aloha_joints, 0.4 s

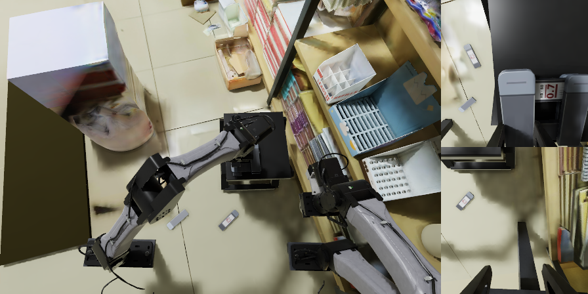R joints 12 66 35 -60 0 9, 147 -277 387, -1 0 -100, 7 -100 0, 56. L joints -50 136 111 -58 -7 -53, 328 -42 354, 18 1 -98, 5 -100 0, 31. Camera 72 8 1158, 33 0 -94, 2 -100 0
[-0.879, 2.365, 1.933, -1.017, -0.129, -0.927, 0.34, 0.208, 1.144, 0.619, -1.039, 0.003, 0.151, 0.60]

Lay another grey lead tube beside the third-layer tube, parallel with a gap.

[-0.891, 2.403, 2.017, -1.099, -0.106, -0.947, 0.00, 0.168, 1.093, 0.604, -1.081, 0.011, 0.113, 0.61]
